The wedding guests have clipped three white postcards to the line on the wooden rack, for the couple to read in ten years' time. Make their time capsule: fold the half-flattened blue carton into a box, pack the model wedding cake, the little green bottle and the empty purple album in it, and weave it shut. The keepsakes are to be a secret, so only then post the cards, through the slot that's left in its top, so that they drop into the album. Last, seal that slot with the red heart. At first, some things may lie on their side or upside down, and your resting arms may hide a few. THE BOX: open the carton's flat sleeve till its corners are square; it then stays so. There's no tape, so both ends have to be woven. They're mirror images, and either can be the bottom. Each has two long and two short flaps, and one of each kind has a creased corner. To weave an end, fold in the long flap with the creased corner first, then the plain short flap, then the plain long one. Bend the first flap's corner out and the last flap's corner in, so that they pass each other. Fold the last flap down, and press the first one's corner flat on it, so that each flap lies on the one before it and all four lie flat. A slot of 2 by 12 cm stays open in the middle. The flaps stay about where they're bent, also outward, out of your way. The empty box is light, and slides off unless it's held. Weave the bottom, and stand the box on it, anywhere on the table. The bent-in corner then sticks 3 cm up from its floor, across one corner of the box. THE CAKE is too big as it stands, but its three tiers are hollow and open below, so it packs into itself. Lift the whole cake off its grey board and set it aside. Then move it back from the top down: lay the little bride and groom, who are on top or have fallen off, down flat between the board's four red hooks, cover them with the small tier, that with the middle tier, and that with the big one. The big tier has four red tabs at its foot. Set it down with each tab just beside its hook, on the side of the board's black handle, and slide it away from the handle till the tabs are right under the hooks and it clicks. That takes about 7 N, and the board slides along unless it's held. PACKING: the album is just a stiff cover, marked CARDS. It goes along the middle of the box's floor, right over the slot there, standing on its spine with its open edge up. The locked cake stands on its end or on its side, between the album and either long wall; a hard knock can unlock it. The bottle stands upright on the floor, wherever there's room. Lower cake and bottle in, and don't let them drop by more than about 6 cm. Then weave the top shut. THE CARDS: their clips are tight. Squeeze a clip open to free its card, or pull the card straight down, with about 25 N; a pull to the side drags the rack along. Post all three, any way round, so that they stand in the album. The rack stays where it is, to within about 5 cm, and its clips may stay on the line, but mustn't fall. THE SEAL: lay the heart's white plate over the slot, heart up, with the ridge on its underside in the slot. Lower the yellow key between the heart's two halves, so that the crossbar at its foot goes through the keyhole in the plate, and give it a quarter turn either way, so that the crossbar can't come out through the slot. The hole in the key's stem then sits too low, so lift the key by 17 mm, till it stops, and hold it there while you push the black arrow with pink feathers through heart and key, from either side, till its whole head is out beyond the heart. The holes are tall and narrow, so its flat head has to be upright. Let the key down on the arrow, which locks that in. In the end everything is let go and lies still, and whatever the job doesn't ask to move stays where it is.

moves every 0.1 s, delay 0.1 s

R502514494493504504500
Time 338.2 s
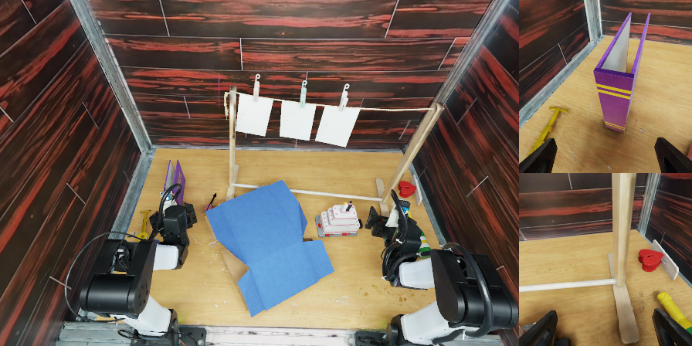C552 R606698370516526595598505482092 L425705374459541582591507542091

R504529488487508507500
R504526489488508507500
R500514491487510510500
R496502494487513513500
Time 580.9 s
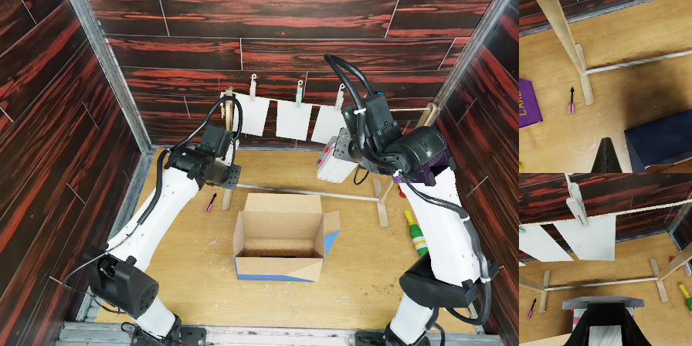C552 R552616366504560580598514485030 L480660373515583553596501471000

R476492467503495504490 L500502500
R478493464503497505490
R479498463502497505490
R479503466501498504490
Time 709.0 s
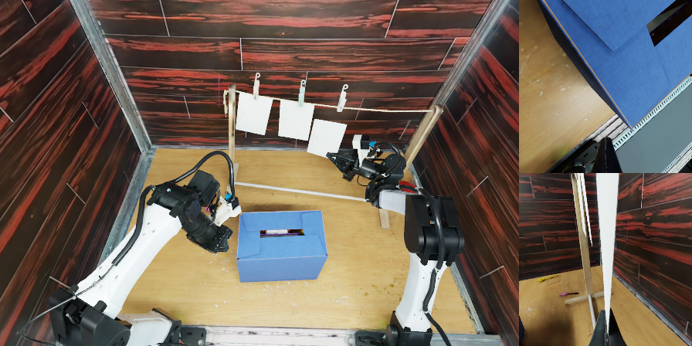C552 R554662399408488536536506593002 L480675323538592496579465450000

R500497500
hold
hold
R505509494494503496499 L502493501504505498514
R511518488487506492499 L505487502507510497512
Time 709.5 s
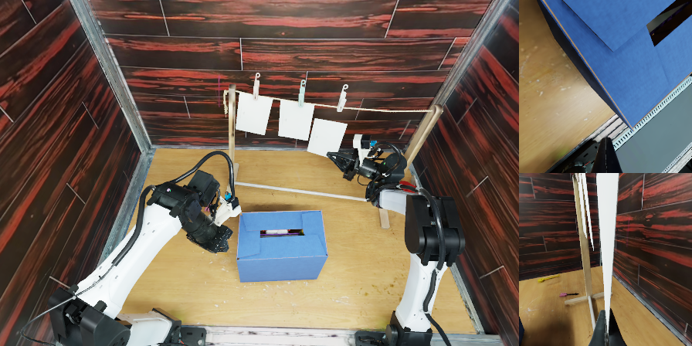C552 R554662399408489537536506593002 L480675323538592496579465450003

R514516475484508489499 L508480504511513495521
R515511468484509488499 L510477505512515495511
R513512464484509488499 L510477505512515495506
R508515462483509487499 L510478505512515495512
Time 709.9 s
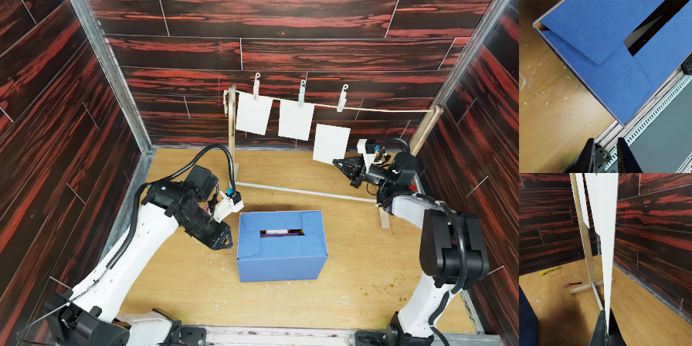C552 R558660388410502544544512589002 L482668326543590502572468439023

R505518461482509486499 L511479504512516495512
R503519458481508486499 L512479504512516495507
R502520470484506489499 L509486502508513496500
R501520469484505489499 L510486502508512496513
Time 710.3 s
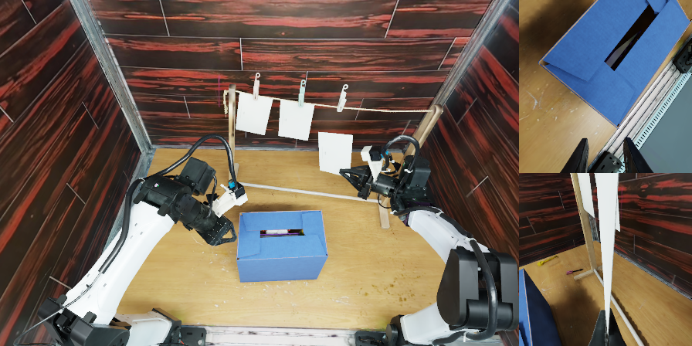C552 R560657376417518552555513583002 L485661328548587508563472427034

R498519466484505489499 L510487502508512496512
R495515458483504487499 L512482504510513496506
R495510465487503490499 L511486504509512497500
R494508465488502491499 L512487504509512497500
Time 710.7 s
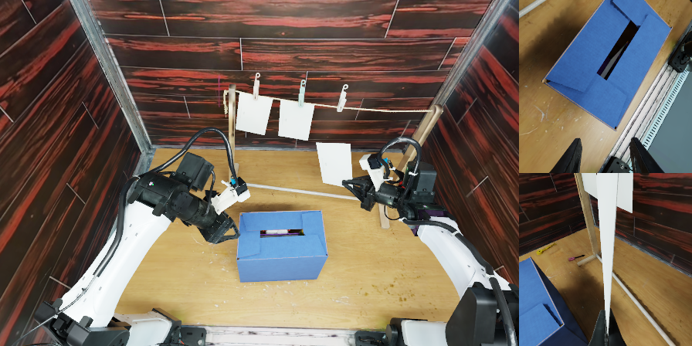C552 R559657365422531554560515579002 L486655329552584512555477420046

R493508465489501492499 L513488504509513497500
R491504459490500491499 L515485505511514496500
R493503467492500493499 L513488505509512496500
R490503468493498495499 L514488505509512496500
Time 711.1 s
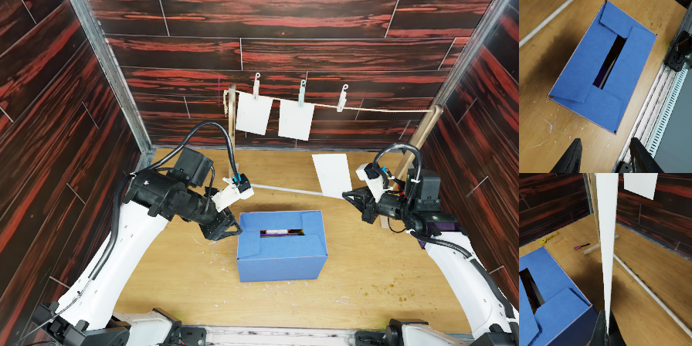C552 R557656354425540553562514577002 L489651329556581514547483413046

R487504468493496496499 L516487506510512496500
R483501462494494497499 L518483506513514496500
R487501472495496498499 L516488506510511497500
R484501473498493500499 L516488506511512496500
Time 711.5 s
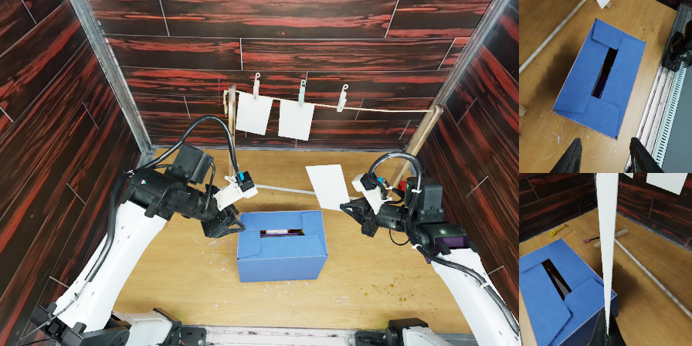C552 R552653343424543549559513580002 L491646329560578516538490408046

R479503473499490503499 L517487506511513496500
R474503469500486504499 L519485506513514496500
R469500468502482507499 L523479505516517495500
R465498469505478511499 L525477505518519494500
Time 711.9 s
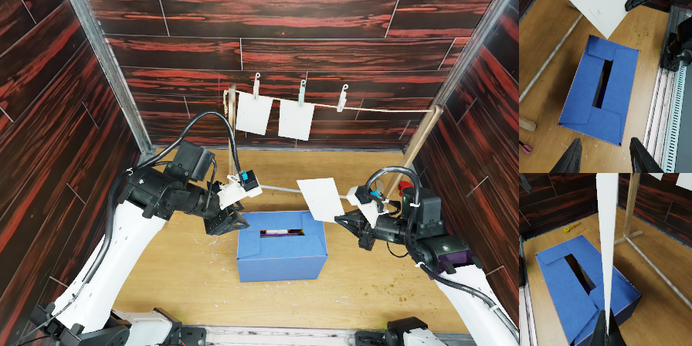C552 R546654334419541541549511586002 L495641329564574517528498404046

R466502476506476513499 L527474505520520493500
R469502483507475515499 L527474505520521493500
R471498493509476517499 L528474504521521493500
R470496498511475519499 L528473503521521493500
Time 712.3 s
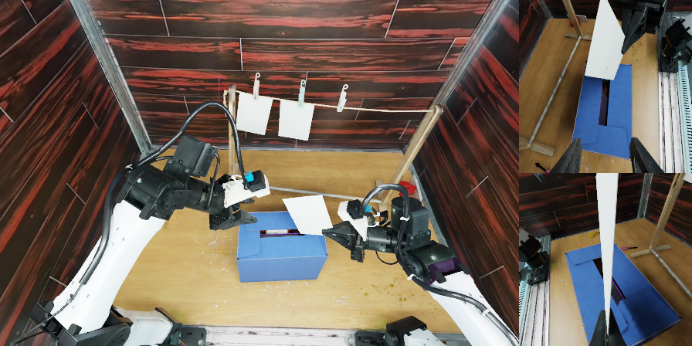C552 R538657328408529525529510595002 L500633329572567518511514402046

R467494502512476520499 L529478505519517494500
R467489503512477520499 L529482508517513494500
R474485501510483516499 L524490510512508496500
R479485500508486513499 L518497508507506497500
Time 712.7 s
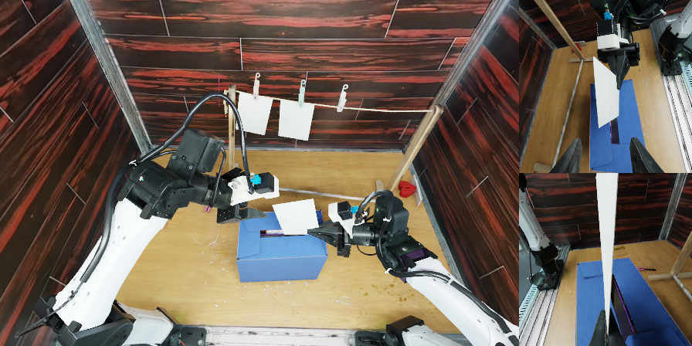C552 R529659330401513509510506599002 L507627329578560517500528404046

R481488498506488510499 L514501506504504499500
R482496498502489507499 L513503504503504499500
R484501498499491505499 L512505503502504500500
R489501498499494503499 L511505505502503500500
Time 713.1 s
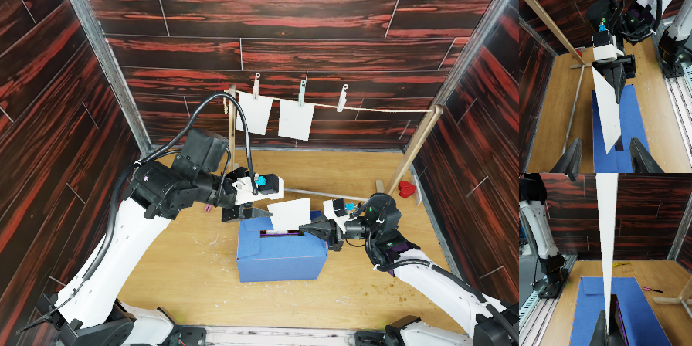C552 R524656331400505501501501600002 L509627328579559517498530405046

R491503498498495502499 L509506505502503500500
R492507498496495500499 L509506506
R491512499495495499499 L508506506
R490514499494495499499 L508506506
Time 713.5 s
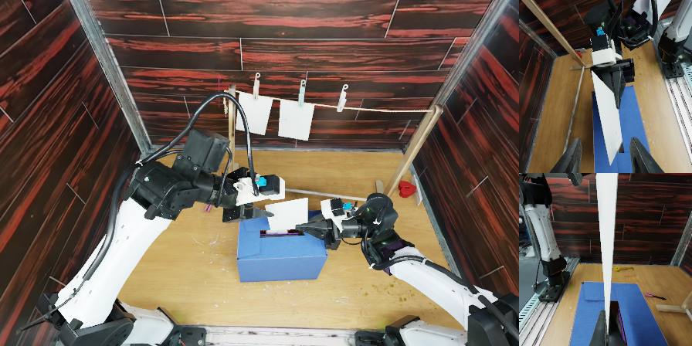C552 R523656330400503498499500600002 L509627328579559517497531405046

R492511499495496499499 L508506505
R493508499496496499499 L507506505
R495507499496497500499 L505504503
R495506499496497500499 L502501502
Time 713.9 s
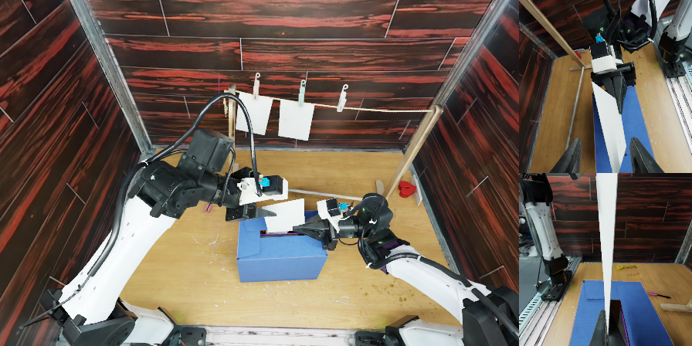C552 R522657330400503497497502600002 L511629330579559516495531405046

R495506499496497499499
R496507498496497499499
R497506499497497499499
R498503500
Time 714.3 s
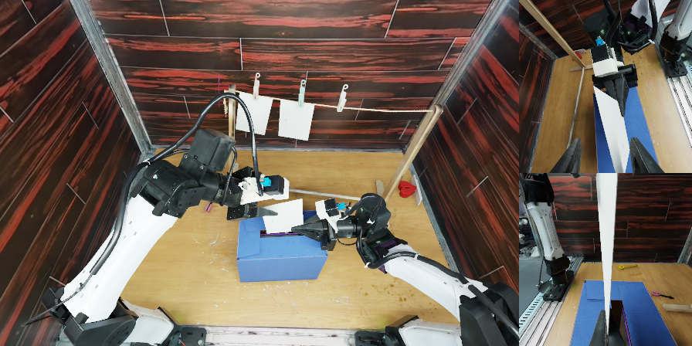C552 R521658330400504495495504600002 L511628330579559516495532405046

hold
hold
R500498500
R500498501
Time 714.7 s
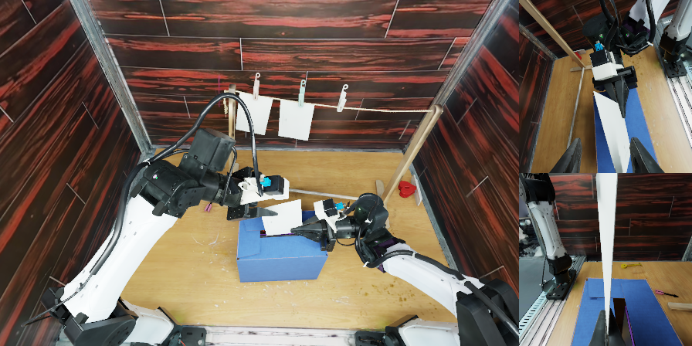C552 R520659330400504494494506600002 L511628330579559516495532405046

R500498501
R500498501
hold
hold
hold
